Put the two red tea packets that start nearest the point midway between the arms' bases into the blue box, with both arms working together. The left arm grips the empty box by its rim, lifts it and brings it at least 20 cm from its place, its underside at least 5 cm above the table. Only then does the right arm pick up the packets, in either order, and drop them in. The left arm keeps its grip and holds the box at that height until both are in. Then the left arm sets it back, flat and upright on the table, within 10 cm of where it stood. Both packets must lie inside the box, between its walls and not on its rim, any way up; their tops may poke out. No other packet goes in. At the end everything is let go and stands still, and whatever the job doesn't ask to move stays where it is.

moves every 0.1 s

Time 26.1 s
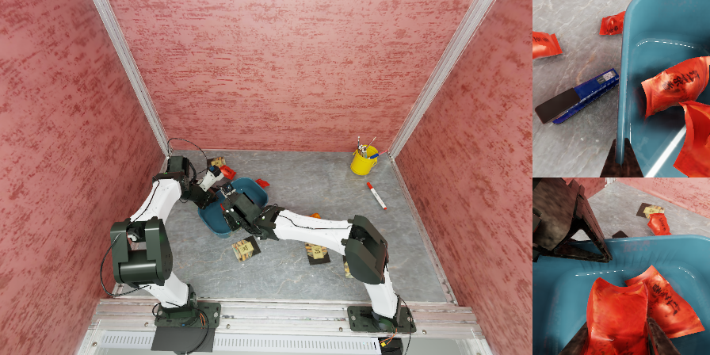C551 R472680359454562564580497560048 L457686372549580535570488430004

R498492505504503506500
R498491505503502505500
R497488504503502505500
R497487504503502505500
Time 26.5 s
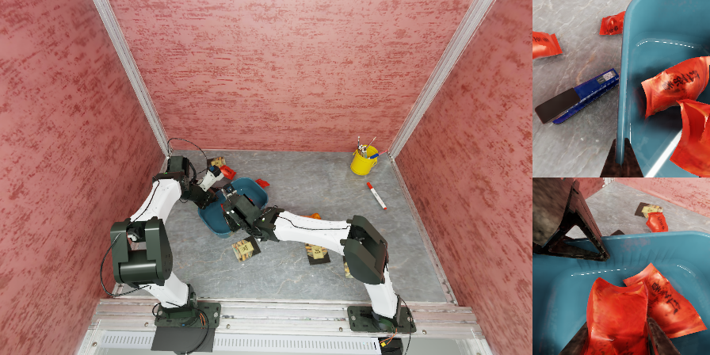C551 R473681359455561565581498559048 L457686372549580535570488430004

R497488504503501505500
R497488504503501505500
R497489503503501504500
R499491502502501503500
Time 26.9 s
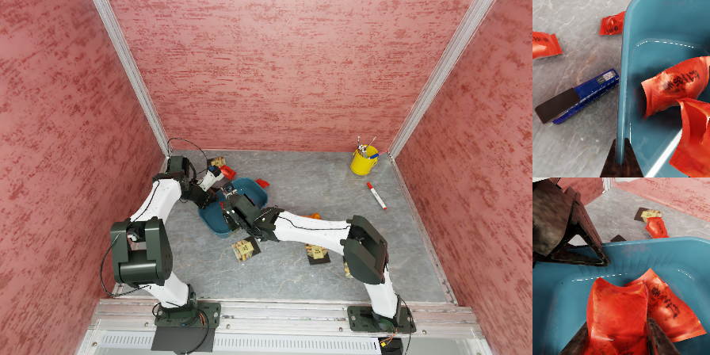C551 R472679360454559566581499558048 L457686372549580535570488430004

R500493501
R500494500
R500495500
R500496500
R500496499
R500496499
R500496499
R500496499
R500496500
R500496500
R500496499
R500496500
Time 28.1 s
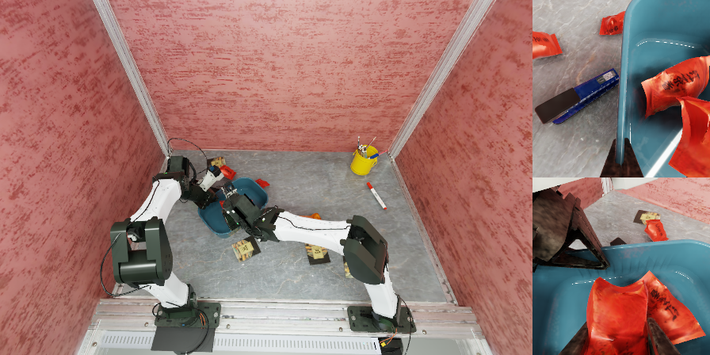C551 R472679360453558567582499558048 L457686372549580535570488430004

R500496500
R501497500
hold
hold
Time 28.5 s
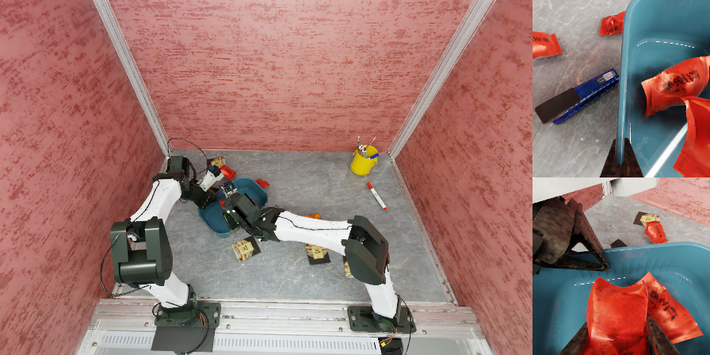C551 R472678360453557567582499558048 L457686372549580535570488430004

hold
hold
hold
R501502500499500499524
R502502500499500498524
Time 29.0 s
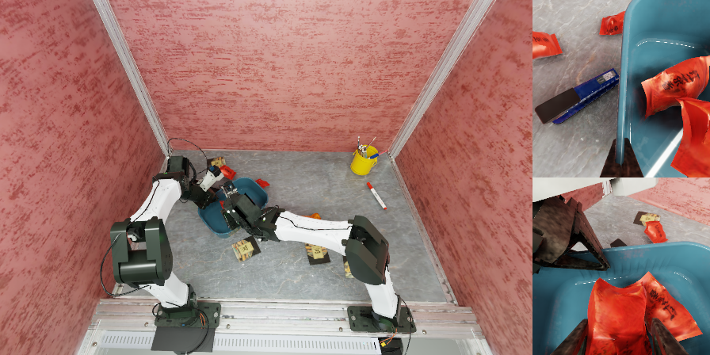C551 R472678360453558567582499558063 L457686372549580535570488430004

R507499495499500497515
R511494491499501497500
R521476482
R530463473
